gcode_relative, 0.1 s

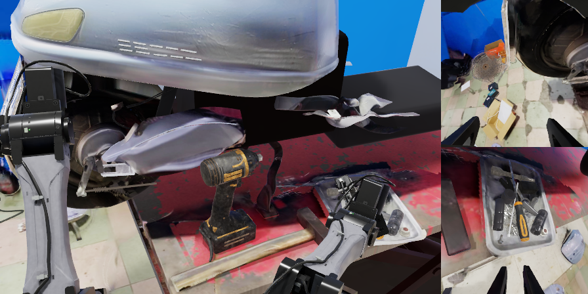R 217 -354 118, 70 -35 -62, -4 -89 45, 19. L 153 323 403, 68 50 -53, 27 -85 -46, 79. Camera -580 11 884, 83 -4 -56, -5 -100 0

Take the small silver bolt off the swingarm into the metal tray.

T1 G91 G1 X-0.1 Y0.0 Z-0.5 A0.0 B0.0 C0.0 S18.3
T2 G91 G1 X0.0 Y0.0 Z0.0 A0.0 B0.0 C0.0 S79.5
